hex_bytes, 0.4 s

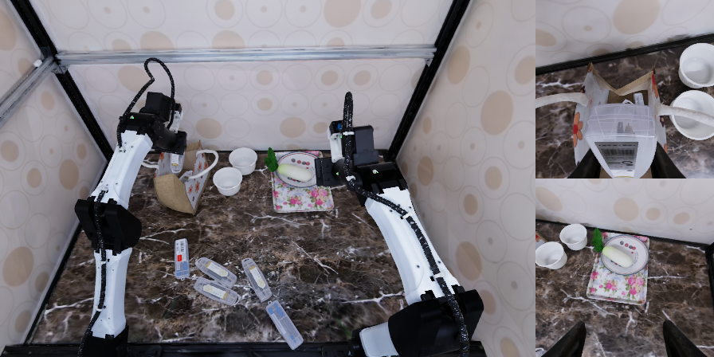R 162 580 532, -13 66 74, 98 -1 18, 71. L -292 666 703, 3 82 57, 99 6 -15, 42. Camera 882, 0 76 65, 100 0 0

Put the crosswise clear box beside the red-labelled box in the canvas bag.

8008008008008008003D7565817A8A8056DE7FBD7A
